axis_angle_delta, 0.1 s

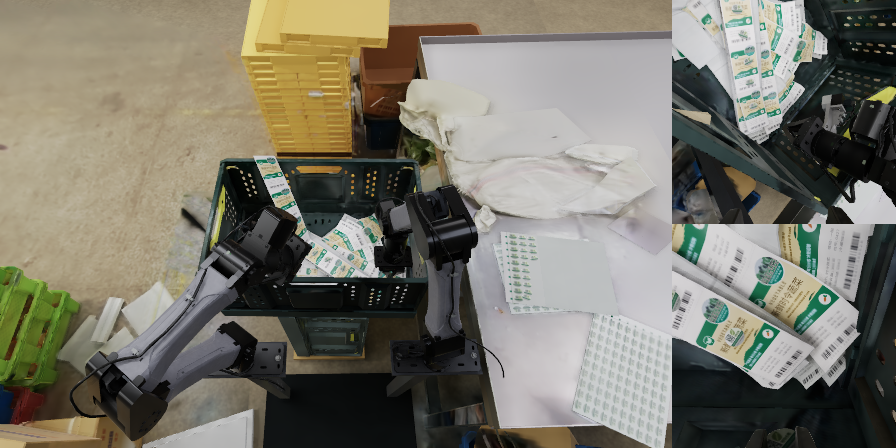R 254 -155 -41, -16 -1 -99, -1 -100 1, 16. L 196 80 221, 42 -37 -83, 63 -53 56, 45. Camera -158 1 1008, 48 0 -88, -1 -100 -1

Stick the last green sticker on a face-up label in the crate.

right position: -1.5 0.4 -4.2; rotation: 0.37 0.35 -0.86 1.2; gripper: 1.4
left position: -0.5 0.6 -0.6; rotation: 0.74 0.40 -0.54 3.0; gripper: 4.5
